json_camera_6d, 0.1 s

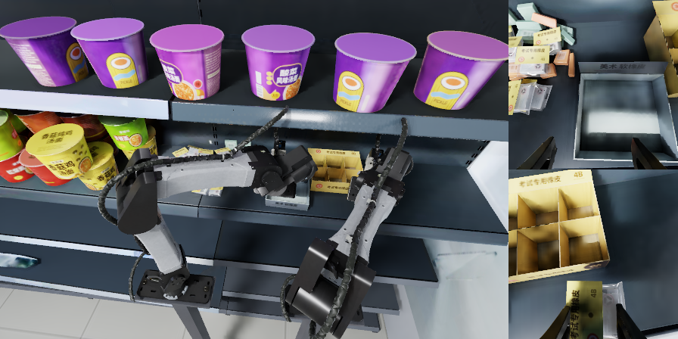R 309 64 767, 17 8 98, 96 20 -18, 41. L 61 41 778, 9 5 99, 99 12 -10, 71. Camera 657, 0 -71 -70
{"right": {"position": [0.309, 0.064, 0.767], "rotation": [0.215, -0.976, 0.038, 0.961, 0.205, -0.184], "gripper": 0.041}, "left": {"position": [0.061, 0.041, 0.778], "rotation": [0.122, -0.992, 0.042, 0.988, 0.118, -0.098], "gripper": 0.071}}

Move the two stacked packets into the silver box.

{"right": {"position": [0.256, 0.050, 0.778], "rotation": [0.208, -0.978, 0.014, 0.956, 0.201, -0.212], "gripper": 0.000}, "left": {"position": [-0.006, 0.036, 0.791], "rotation": [0.209, -0.978, 0.025, 0.958, 0.200, -0.206], "gripper": 0.070}}
